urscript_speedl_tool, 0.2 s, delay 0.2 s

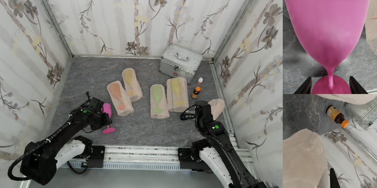R 358 775 398, 42 54 73, -35 -64 68, 5. L -193 893 346, 30 94 17, 90 -34 27, 60. Camera 951, 1 85 53, 100 -1 0

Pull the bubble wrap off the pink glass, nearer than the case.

speedl(in_tool([0.091, -0.073, 0.033, -0.01, -0.03, 0.00]), a=5) # right
rq_move(255) # right
speedl(in_tool([0.000, 0.002, 0.032, 0.00, 0.00, 0.00]), a=5) # left
rq_move(92) # left
